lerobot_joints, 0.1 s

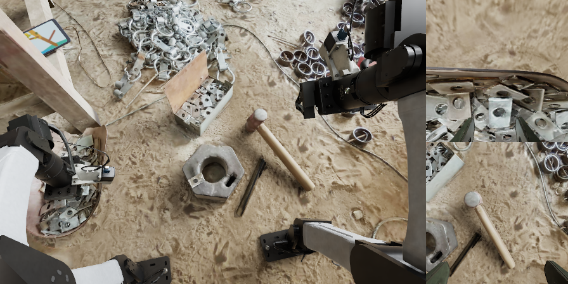R joints -13 78 97 -85 -6 -10, 271 -277 279, 43 0 -91, -3 -100 -1, 92. L joints 18 90 67 -68 -7 110, 247 333 84, -5 11 -99, -100 3 5, 43. Camera 45 4 682, 40 -8 -91, -19 -98 0
{"right_j1.pos": -13.3, "right_j2.pos": 77.6, "right_j3.pos": 96.6, "right_j4.pos": -84.6, "right_j5.pos": -5.5, "right_j6.pos": -10.2, "right_grip.pos": 100, "left_j1.pos": 18.5, "left_j2.pos": 89.8, "left_j3.pos": 67.5, "left_j4.pos": -68.0, "left_j5.pos": -6.9, "left_j6.pos": 110.3, "left_grip.pos": 47}

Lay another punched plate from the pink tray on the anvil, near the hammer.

{"right_j1.pos": -13.3, "right_j2.pos": 77.6, "right_j3.pos": 96.6, "right_j4.pos": -84.6, "right_j5.pos": -5.5, "right_j6.pos": -10.2, "right_grip.pos": 100, "left_j1.pos": 18.8, "left_j2.pos": 89.8, "left_j3.pos": 67.3, "left_j4.pos": -68.1, "left_j5.pos": -8.0, "left_j6.pos": 111.3, "left_grip.pos": 48}
